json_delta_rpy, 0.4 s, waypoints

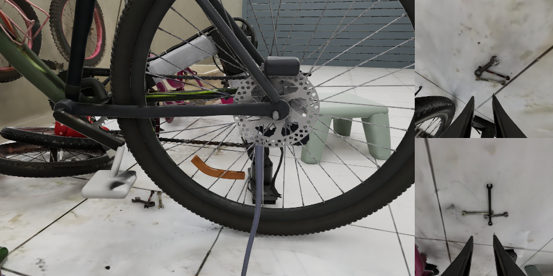R 77 -610 95, 0 2 -100, -99 12 0, 31. L 319 394 98, -7 24 -97, 23 -94 -25, 28. Camera 118 1237 470, 4 -95 -32, -100 -5 0

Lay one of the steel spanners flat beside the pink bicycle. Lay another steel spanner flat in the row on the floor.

{"right": {"position": {"x": -14.3, "y": -15.7, "z": -20.0}, "rotation": {"roll": 0.2, "pitch": 0.0, "yaw": 0.1}, "grip": 0.32}, "left": {"position": {"x": 12.0, "y": 0.6, "z": -6.0}, "rotation": {"roll": -1.1, "pitch": 3.2, "yaw": -6.9}, "grip": 0.31}}
